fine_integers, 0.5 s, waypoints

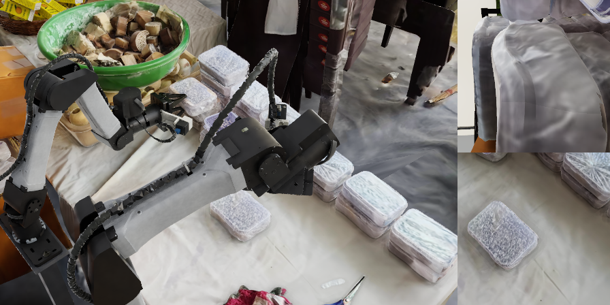R 341 -220 318, 53 46 -71, 65 -76 0, 93. L 524 286 104, 100 -3 -8, -8 0 -100, 40. Camera -118 -596 917, 50 53 -68, 73 -68 0
34111,-22047,31756,-25089,-9334,-10381,9304,52404,28590,10412,-12584,12892,-11953,3979

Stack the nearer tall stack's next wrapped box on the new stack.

34117,-22169,31775,-25105,-9310,-10373,9320,49073,22116,17412,-12199,12364,-12136,3315
